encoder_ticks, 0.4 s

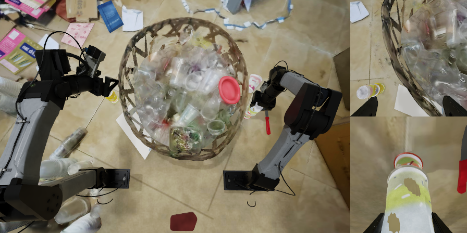R joints -17 136 89 -55 0 3, 358 -417 122, -19 6 -98, -34 -94 0, 53. L joints 3 83 71 -43 24 23, 375 263 402, 56 -38 -74, -49 -87 8, 82. Camera 82 2 964, 25 1 -97, 1 -100 -1
1859,3592,3062,1424,2044,2082,53,2087,2991,2861,1560,2326,2309,82

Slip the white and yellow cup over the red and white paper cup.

1860,3606,3027,1456,2044,2083,50,2087,2991,2861,1560,2326,2309,83
